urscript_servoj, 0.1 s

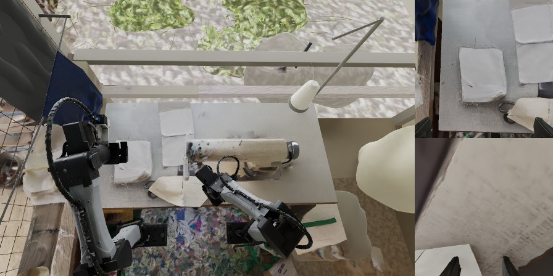R joints 44 84 41 -44 -3 99, 157 -66 15, 0 9 -100, -82 -57 -5, 41. L joints 14 76 98 -83 5 12, 273 281 310, 49 3 -87, 2 -100 -2, 93. Camera 21 3 1018, 38 -5 -93, -3 -100 4
servoj([0.7668, 1.4631, 0.7157, -0.7619, -0.0571, 1.7295]) # right
rq_move(143) # right
servoj([0.2389, 1.3302, 1.7183, -1.4557, 0.0897, 0.2039]) # left
rq_move(0) # left

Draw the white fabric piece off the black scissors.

rq_move(158) # right
